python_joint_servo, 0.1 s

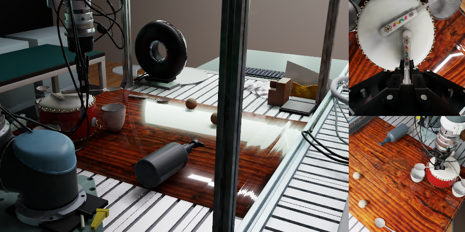R joints 16 -98 105 -96 -90 -111, 373 220 139, 0 0 -100, 79 61 0, 12. Camera -516 -587 507, 81 45 -37, 49 -87 0
arm.servo_j([0.276, -1.719, 1.833, -1.673, -1.566, -1.931])
arm.gripper.move(0.012)

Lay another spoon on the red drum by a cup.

arm.servo_j([0.276, -1.716, 1.842, -1.684, -1.567, -1.932])
arm.gripper.move(0.000)
